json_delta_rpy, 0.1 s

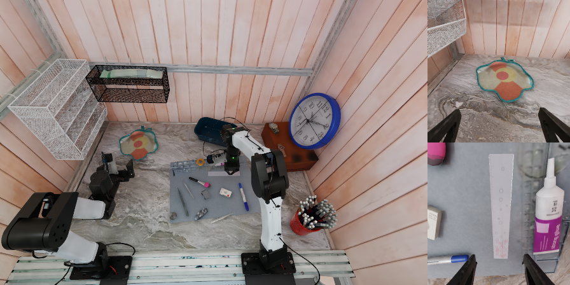R 394 -188 55, -2 -1 -100, 100 0 -2, 55. L 385 315 122, 98 6 -21, 7 -100 4, 91. Camera -105 -59 853, 64 -5 -77, -3 -100 4

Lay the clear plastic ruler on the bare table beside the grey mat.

{"right": {"position": {"x": 1.1, "y": 2.2, "z": -3.3}, "rotation": {"roll": 0.1, "pitch": -0.1, "yaw": 0.0}, "grip": 0.59}}
